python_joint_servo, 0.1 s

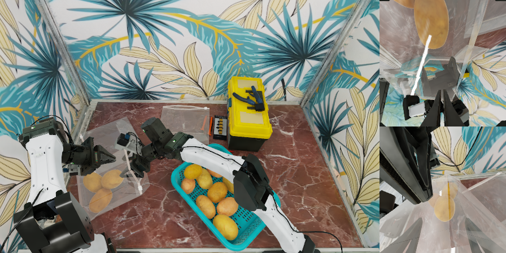R joints 53 141 128 -27 -42 -14, 273 274 165, -22 85 -47, 96 12 -24, 73. L joints 27 83 78 -87 46 -75, 263 301 230, 29 -65 -71, 95 28 13, 3. Camera -118 68 875, 63 -3 -78, -1 -100 3
right.servo_j([0.933, 2.457, 2.226, -0.466, -0.727, -0.250])
right.gripper.move(0.073)
left.servo_j([0.477, 1.449, 1.365, -1.522, 0.797, -1.308])
left.gripper.move(0.003)

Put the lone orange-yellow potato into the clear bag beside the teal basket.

right.servo_j([0.931, 2.468, 2.199, -0.378, -0.715, -0.239])
right.gripper.move(0.079)
left.servo_j([0.478, 1.443, 1.362, -1.556, 0.812, -1.303])
left.gripper.move(0.000)
